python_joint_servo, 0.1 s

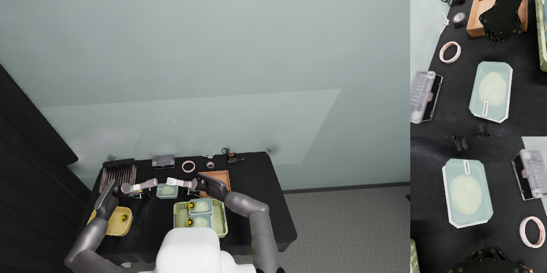R joints 69 7 -89 -60 34 32 19, 563 112 90, 42 49 -76, 91 -22 36, 0. L joints -48 54 57 -73 -11 5 -50, 564 297 90, 43 -48 -77, -90 -23 -36, 0. Camera -86 -53 1283, 67 0 -75, -4 -100 -3
right.servo_j([1.201, 0.124, -1.556, -1.047, 0.592, 0.563, 0.325])
right.gripper.move(0.000)
left.servo_j([-0.834, 0.942, 0.995, -1.268, -0.196, 0.087, -0.872])
left.gripper.move(0.000)

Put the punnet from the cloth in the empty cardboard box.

right.servo_j([1.153, 0.070, -1.576, -0.948, 0.576, 0.502, 0.308])
left.servo_j([-0.803, 0.900, 1.018, -1.209, -0.181, 0.044, -0.825])
